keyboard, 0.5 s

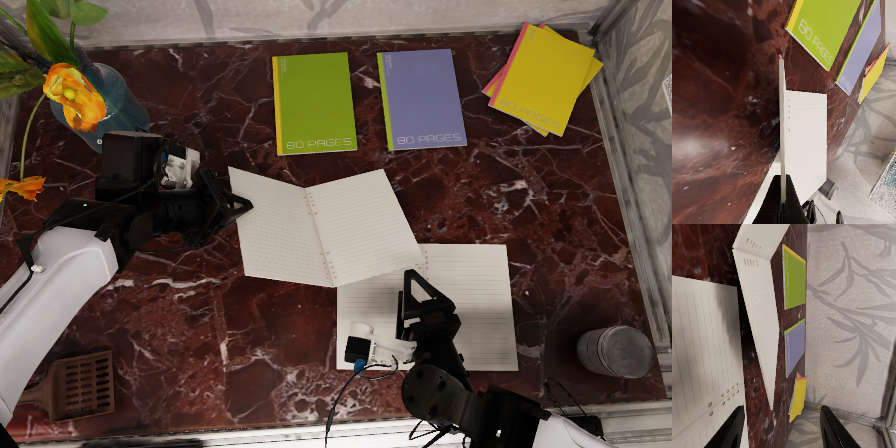R 117 647 88, -23 38 89, 1 -92 39, 55. L -129 648 215, 65 70 31, 55 -70 45, 2. Camera 758, 2 96 28, 100 -2 0

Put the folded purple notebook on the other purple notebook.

R> d15 f27 w6 k1 e2 l5 x1 L> f1 x2
